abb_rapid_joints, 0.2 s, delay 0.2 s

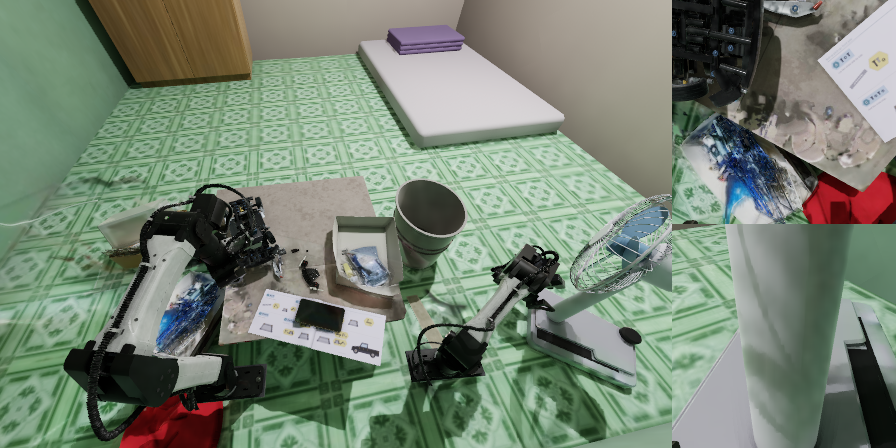R joints -53 161 87 41 64 30, 194 -817 -85, -49 -84 -24, -86 50 1, 93. L joints -10 78 84 -84 -1 50, 247 272 235, 20 -2 -98, -85 -51 -17, 93. Camera -117 8 849, 62 -4 -79, -8 -100 -1
T_ROB_R: MoveAbsJ [-52.8,161.2,87.5,40.7,63.7,29.5], vmax, fine, tool0;
T_ROB_R: g_MoveTo 92.7;
T_ROB_L: MoveAbsJ [-9.6,77.8,83.7,-84.3,-0.9,50.3], vmax, fine, tool0;
T_ROB_L: g_MoveTo 93.0;

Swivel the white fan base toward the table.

T_ROB_R: MoveAbsJ [-58.2,165.6,94.4,45.5,59.2,21.2], vmax, fine, tool0;
T_ROB_R: g_MoveTo 93.7;
T_ROB_L: g_MoveTo 93.5;
